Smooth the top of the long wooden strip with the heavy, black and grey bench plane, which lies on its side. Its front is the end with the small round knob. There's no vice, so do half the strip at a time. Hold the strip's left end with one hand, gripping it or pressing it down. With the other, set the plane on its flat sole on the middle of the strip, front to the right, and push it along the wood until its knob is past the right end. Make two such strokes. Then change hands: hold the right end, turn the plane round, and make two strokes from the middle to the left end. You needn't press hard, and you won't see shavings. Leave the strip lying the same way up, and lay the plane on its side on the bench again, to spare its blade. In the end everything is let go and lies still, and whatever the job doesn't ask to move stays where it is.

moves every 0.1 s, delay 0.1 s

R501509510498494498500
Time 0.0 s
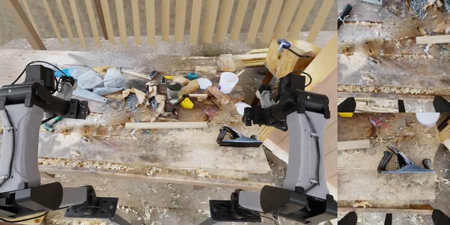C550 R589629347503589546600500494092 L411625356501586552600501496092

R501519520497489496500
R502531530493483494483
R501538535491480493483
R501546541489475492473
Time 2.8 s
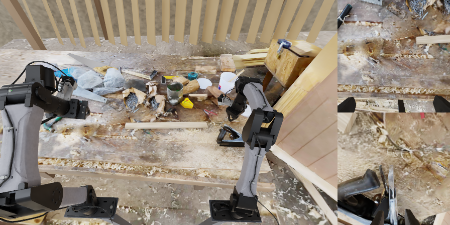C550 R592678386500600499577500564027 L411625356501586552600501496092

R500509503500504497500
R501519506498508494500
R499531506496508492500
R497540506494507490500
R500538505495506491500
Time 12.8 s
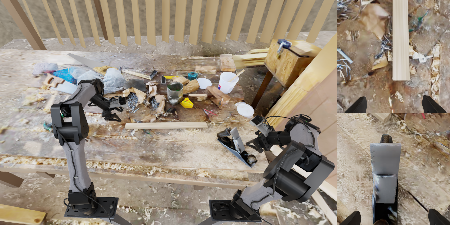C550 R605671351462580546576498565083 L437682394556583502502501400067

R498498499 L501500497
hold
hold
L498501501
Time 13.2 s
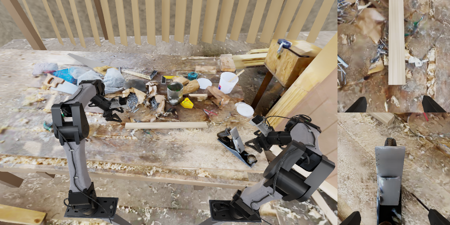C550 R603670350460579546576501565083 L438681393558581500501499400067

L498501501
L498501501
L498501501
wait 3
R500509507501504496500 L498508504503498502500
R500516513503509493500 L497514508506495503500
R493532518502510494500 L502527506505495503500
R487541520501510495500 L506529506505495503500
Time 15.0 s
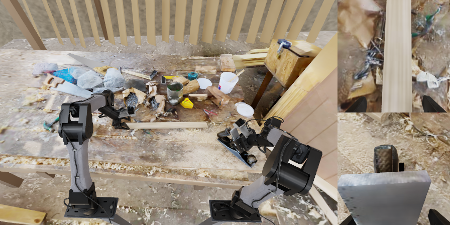C550 R594689360464580548580500560083 L446699393558581502505499400067

R495503497 L504506500501501502500
R495503497 L505504497499503501500
R496503499500499500460 L504504496
R496502499500499500460 L504504497
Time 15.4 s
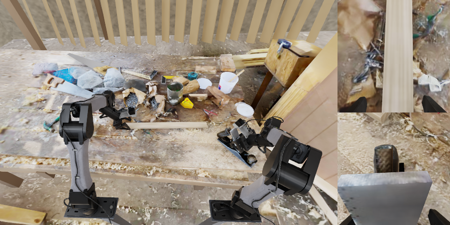C550 R594689360463580548579500561074 L446700393558581502504499400067

R497502499500499500460 L504501498
R499502501501499499460 L504500499
R499502501501499499460 L504499499
R499502501501499499460 L504499499
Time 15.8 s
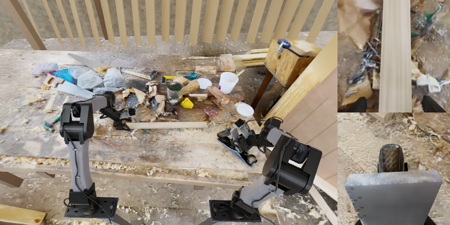C550 R593690359462580547579502561055 L447701392558581501503498400067

R495476502503499502490 L503500500
R490449504505498505490
R492434508508498504490
R494421514512498503490 L498500501
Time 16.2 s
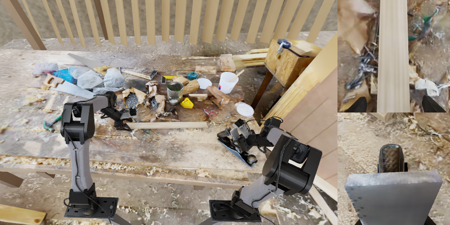C550 R593689358462581544579504561055 L448701392558581500502498400067

R498431520516498501490 L498500501500500501460
R502441527521498499490 L498500500500500501460
R502444530523498499490 L498501500500499501460
R501444529523498500490 L498501500500499500467
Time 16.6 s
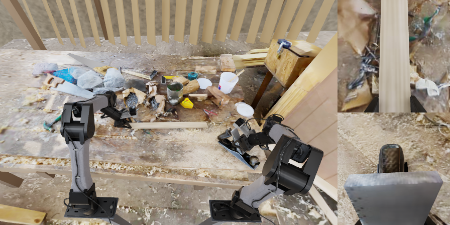C550 R593687355461584537579509561055 L448701392558581500502499400035

R499444530523498501490 L498501500500499500467
R499443530524498501490 L499501500500499500467
R499443530524498501490 L498501500
R499443530524498501490
R498444529523498501490
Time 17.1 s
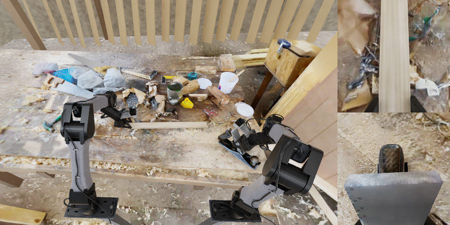C550 R593687355462585537579508560055 L448701392558581500502499400035

R497446527522498502490
R495454522519497503490
R492468516514497505490
R492483509509498505490
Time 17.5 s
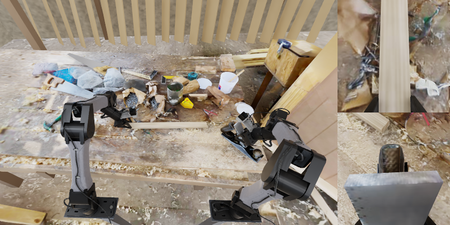C550 R595676361465580548579497561055 L448701392558581500502499400035

R493494504505498505490
R496498502503499503490
R497499502502499502490
R498500502
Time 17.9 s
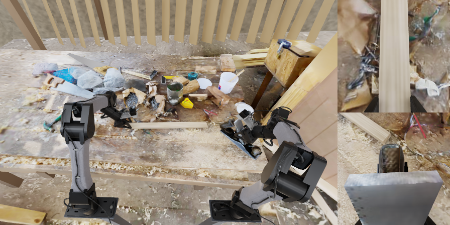C550 R593673362462577552578497562055 L448701392558581500502499400035

hold
hold
hold
hold
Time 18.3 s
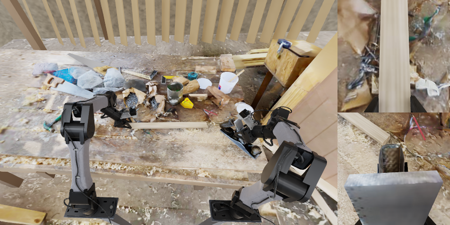C550 R593673363462576553578496563055 L448701392558581500502499400035

R499502499
R499502499
R498502499
R486499507500499500490
R474496516500498499490
R453494523499494498490
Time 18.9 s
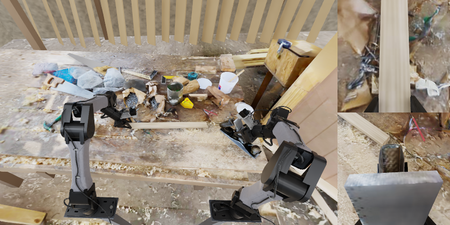C550 R592673364462576553577495563055 L448701392558581500502499400035

R440492527499491498490
R438489527499490497490
R443486530500491496490
R450486534501493494490
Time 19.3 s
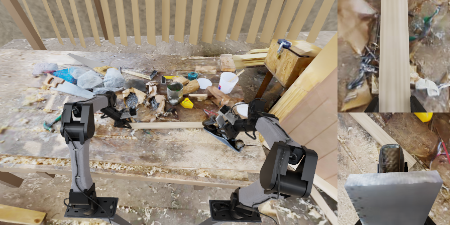C550 R569671369452576544565498576055 L448701392558581500502499400035

R452491536500494493490
R452497535499494492490
R450501534499493493490
R449502533499492493490
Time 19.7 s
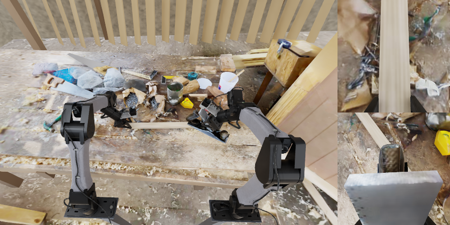C550 R548667376446576536553497585055 L448701392558581500502499400035

R448502533500492493490
R447501532502491493490
R446500531503490493490
R446500529502488494490
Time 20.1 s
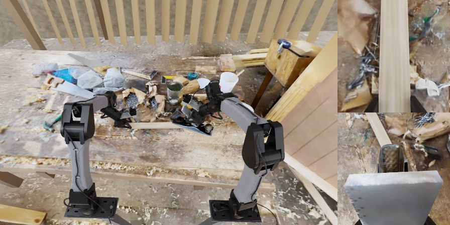C550 R527668382441577524538499593055 L448701392558581500502499400035

R445501527502487494490
R447502524501487494490
R448502519501487494490
R455508513498489494490
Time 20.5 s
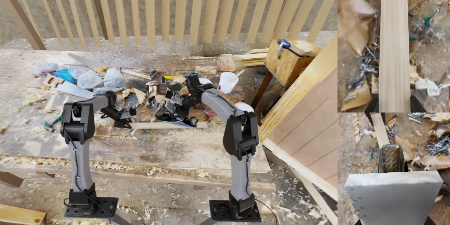C550 R507668390439578515523500597055 L448701392558581500502499400035

R463514508496490494490
R479516508497495495490
R492516510498499496490
R503511506499501496490
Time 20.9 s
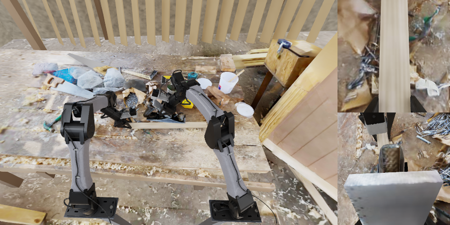C550 R492671395438578507512501599055 L448701392558581500502499400035

R506504506500502496490
R506498508502502497490
R505496509503502498490
R505497509504502498490
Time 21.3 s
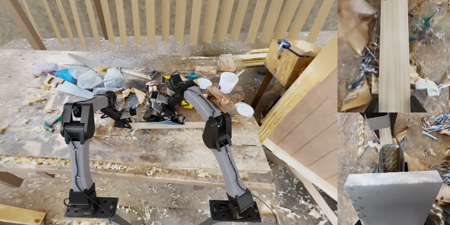C550 R492673394439579504512504599055 L448701392558581500502499400035

R506500508503502497490
R505500508503502497490
R505500508503501497490
R505501506502501498490
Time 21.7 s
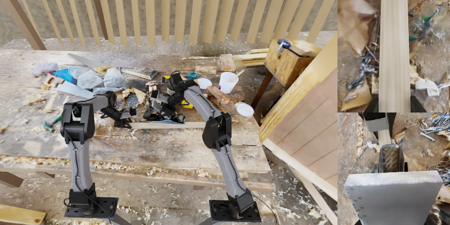C550 R492672395439579505512503599055 L448701392558581500502499400035

R504503503
R503504500
R501504499
R499503498
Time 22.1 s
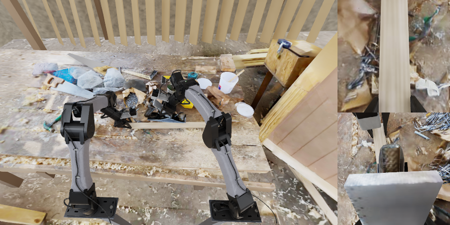C550 R494672397440580507514501599055 L448701392558581500502499400035

R499503498
R498502499
R498501499
hold
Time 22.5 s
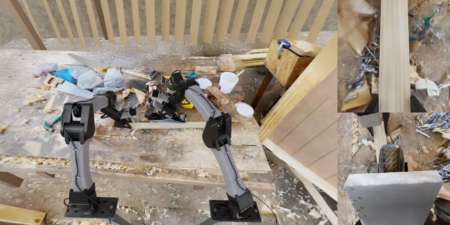C550 R494673396441580507513502599055 L448701392558581500502499400035

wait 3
R496504502504498502490
R492509504508496504490
R492520501507496503490
R495517496506496503490
R501508493504498501490
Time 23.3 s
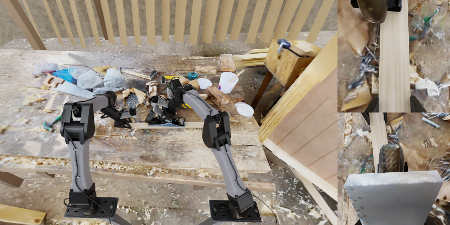C550 R494684396441581504511503599055 L448701392558581500502499400035

R506518489500498497490
R526529484495499492490
R545540478490499487490
R568541471487498487490
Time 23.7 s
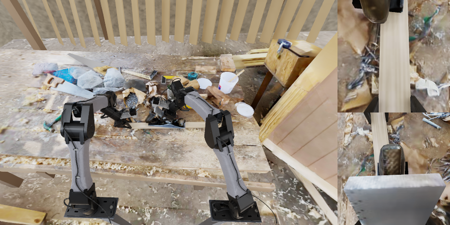C550 R494684396439579506510500600055 L448701392558581500502499400035

R591541465483498485490
R609540464480499484490
R618539465479501482490
R616538463479502482490
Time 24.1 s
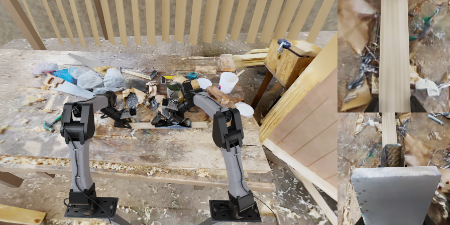C550 R507684394434575502504500600055 L448701392558581500502499400035

R611536457478501482490
R603536454476500482490
R597536453475500483490
R581533453474500483490
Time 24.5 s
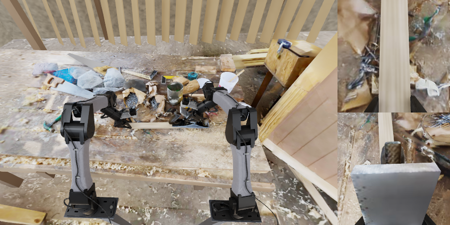C550 R533684395434575504506500600055 L448701392558581500502499400035

R565530453474501484490
R528511458475503490490
R497491464477504496490
R472483476481505495490
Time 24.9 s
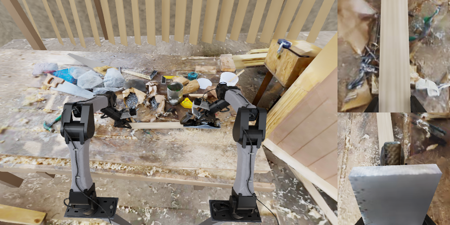C550 R547685394437578505509502600055 L448701392558581500502499400035

R454477488486506496490
R422481492490506499490
R399491491492506502490
R391502487492505502490
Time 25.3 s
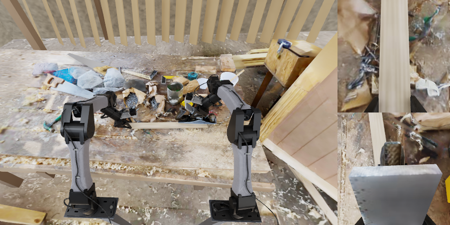C550 R534677398443582508513499599055 L448701392558581500502499400035

R394508487492504502490
R415511494495505501490
R436511505500506501490
R470517510501506500490
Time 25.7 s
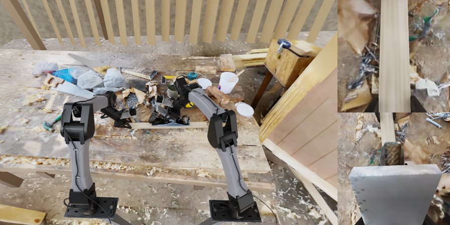C550 R496679393440580502506502600055 L448701392558581500502499400035

R495522514502506500490
R517526510500505496490
R527532503497503493490
R549534494495502488490
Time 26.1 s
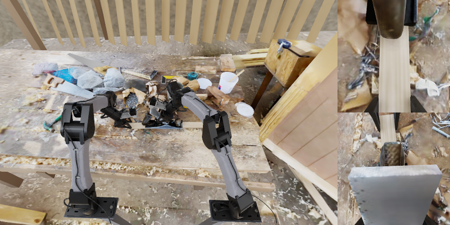C550 R489684393438578502506503600055 L448701392558581500502499400035

R570540487493503483490
R594540480489503482490
R615540474483504480490
R623538473481504479490
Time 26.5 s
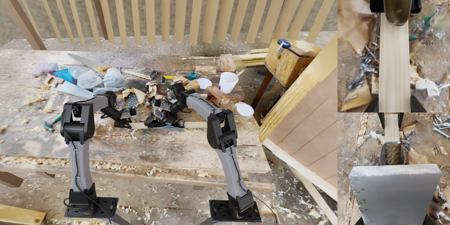C550 R497684392433575501502500600055 L448701392558581500502499400035

R622537468480503480490
R614536461479502481490
R605535454477500482490
R597534452476500483490
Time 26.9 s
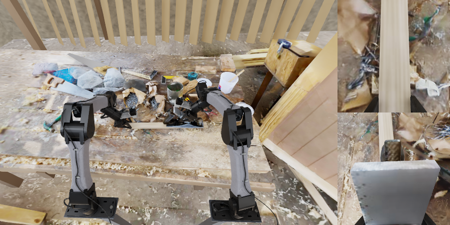C550 R524684395433574503506500600055 L448701392558581500502499400035

R592534451474500484490
R569527453474501486490
R547521455474501487490
R519501460476501492490
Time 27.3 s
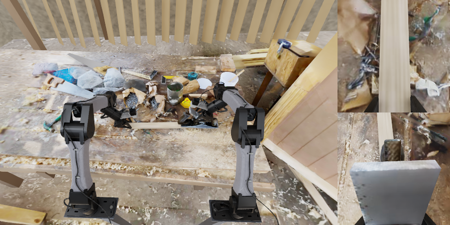C550 R545685395436576505508501600055 L448701392558581500502499400035

R500481465477501498490
R496473474482501500490
R492468483488501503490
R491478480487501504490
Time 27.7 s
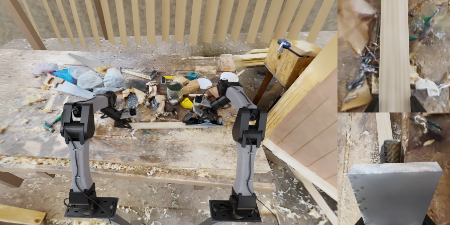C550 R549679396441580505509501600055 L448701392558581500502499400035

R491491474484501504490
R492502468480501504490
R492506465478501504490
R492506467480501504490
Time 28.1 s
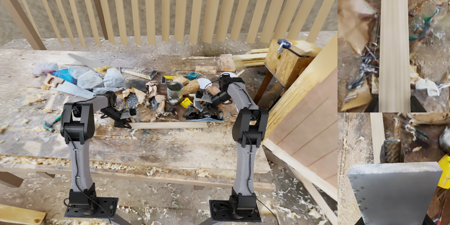C550 R549674398441580508509496600055 L448701392558581500502499400035

R492505470481501504490
R492503473483501504490
R493502475485501504490
R494500478487500504490
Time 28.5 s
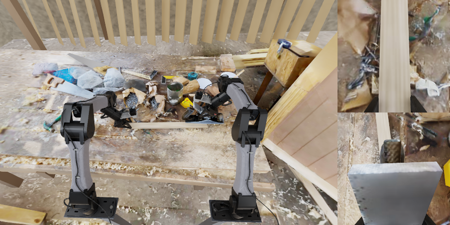C550 R548676395440580503510503599055 L448701392558581500502499400035

R497498481490500503490
R498498484492500503490
R499499488493500502490
R499499491495500502490
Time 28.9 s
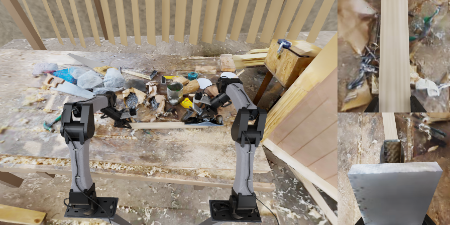C550 R547675392439579499510509599055 L448701392558581500502499400035

R499499493496500502490
R499499496498500502490
R499499498
R499499499
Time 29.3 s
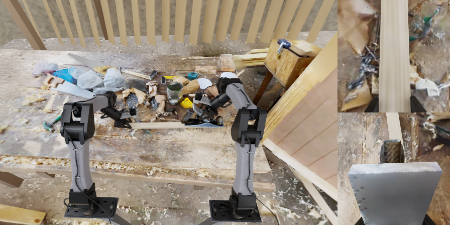C550 R547675391439579496510512599055 L448701392558581500502499400035

R498499499
R498499498
R498499498
R498499499
R497499499
R497498499
R498498499
R498498500
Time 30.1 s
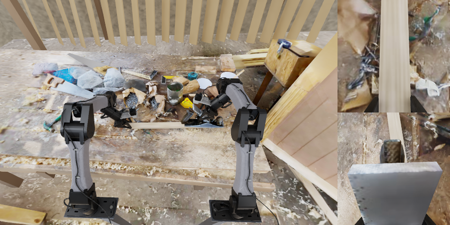C550 R547676390439579496510513599055 L448701392558581500502499400035

R498497501
R497497501
R497497501
R492491513507513502490
R486486526513527502490
R480469530521545503490
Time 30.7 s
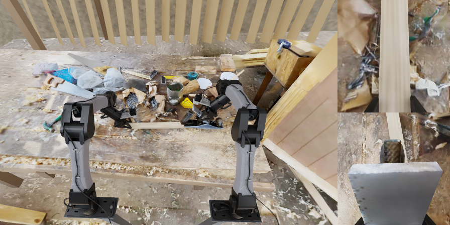C550 R547680390438578497515516598055 L448701392558581500502499400035

R475439537532558504490
R473417540539567506490
R474406544543572510490
R481404546545579513490
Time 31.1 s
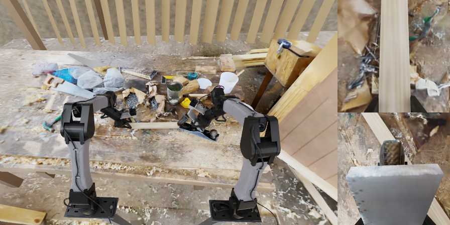C550 R539680381447582521554513583055 L448701392558581500502499400035

R489403543546587514490
R495409534543591514490
R499412529542591515490
R504417529544590513490
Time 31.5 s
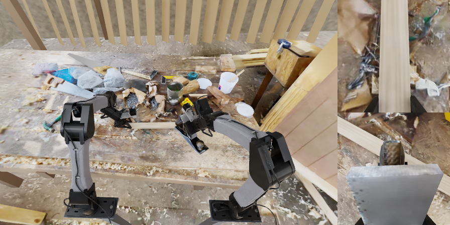C550 R528679372473585545588503548055 L448701392558581500502499400035

R509422525546591510490
R512425517548591504490
R509427506549592499490
R501429502550588494490
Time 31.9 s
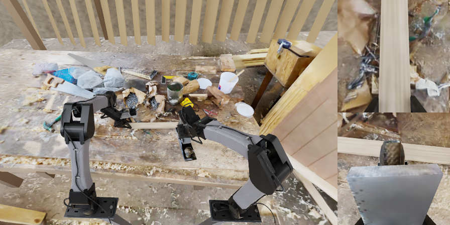C550 R526679366494586551600501510055 L448701392558581500502499400035

R489432500552583491490
R483445505552574489490
R484457508550565486490
R491472515549554484490 L500501500500500501531
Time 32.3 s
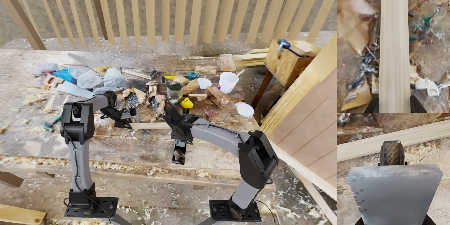C550 R521678361512587548597499477055 L448701392558581500502499400035

R495485522549545482490 L500501500500500501531
R498491526549538480490 L500500500500500501526
R498497529549533479490 L500496502
R498501529547528479490 L501496503
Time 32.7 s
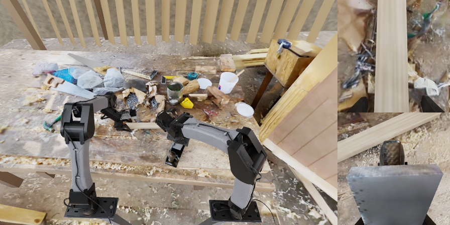C550 R520681358523587543591497459055 L447702391557582499502498400064

R500503529546524478490 L501496503
R505504527541519478490 L495476498500501499500
R510502526536515477490 L489457493499502499500
R514501526532512477490 L486443492
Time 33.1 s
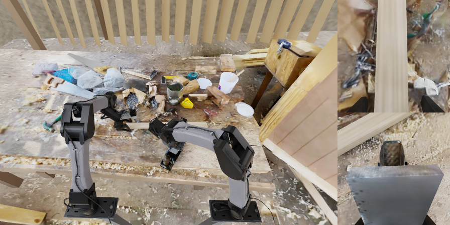C550 R516687356531585543585496448055 L447701391557582499502497400064

R520501524525508478490 L483435492500501499500
R523500520518505480530 L491438493501496499500
R524504515514504479530 L500446494502493499500
R522494511513503478524 L514456489503489499505
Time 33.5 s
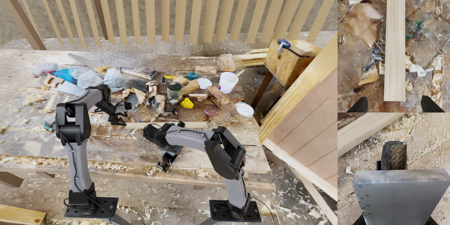C550 R514689354536582545581497442071 L443688392557582501504498400064

R520487506512502477500 L521462486503484500505
R516476506511503480500 L532468479503482499508
R511469505511502482500 L539470481505481499506
R520475520507506488500 L539471483505480498508
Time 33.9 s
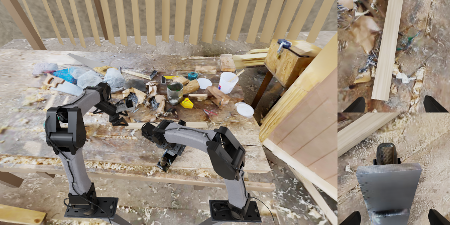C550 R514683352537583541579495439083 L449679385556583508518497402071

R532483535503510493500 L537471485505479498505
R552498557499520502500 L537472485505478498507
R567507575496528509500 L539474483504477497505
R572509576495533514500 L546474477504470497506
